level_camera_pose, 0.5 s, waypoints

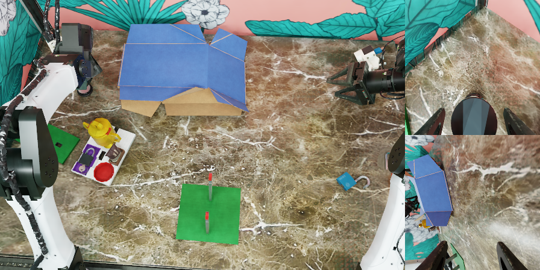R 336 794 501, -75 61 26, 58 79 -20, 56. L -366 780 547, -42 76 49, 77 1 64, 71. Camera 873, -2 91 42, 100 2 0
R584699375425561526558579480056 L408695387458576549577501564071

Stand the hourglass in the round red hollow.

R584699375425561526558579479056 L409692387460576552578498563072
